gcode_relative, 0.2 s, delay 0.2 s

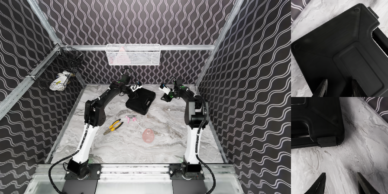R 537 -217 68, 40 53 -75, 83 -56 5, 50. L 546 18 80, 30 -52 -80, -87 -49 -1, 41. Camera -56 -62 799, 63 0 -78, 0 -100 0

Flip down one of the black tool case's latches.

T1 G91 G1 X3.1 Y2.5 Z0.5 A-0.2 B0.2 C1.4 S49.6
T2 G91 G1 X0.0 Y0.0 Z0.0 A0.0 B0.0 C0.0 S42.2
